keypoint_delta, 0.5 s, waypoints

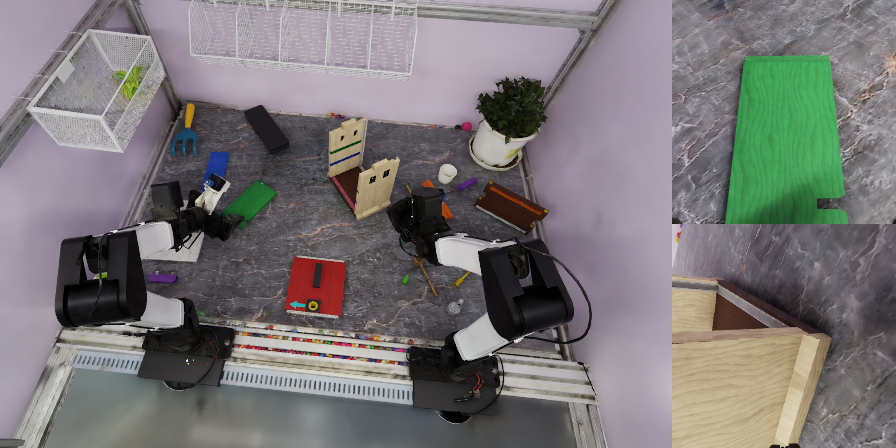R 170 817 518, -30 61 74, 49 76 -43, 0. L -271 823 514, 45 62 64, 80 3 -60, 88. Camera 888, 2 87 50, 100 -2 0

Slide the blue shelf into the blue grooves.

R500500500 L493516497509496495503502502
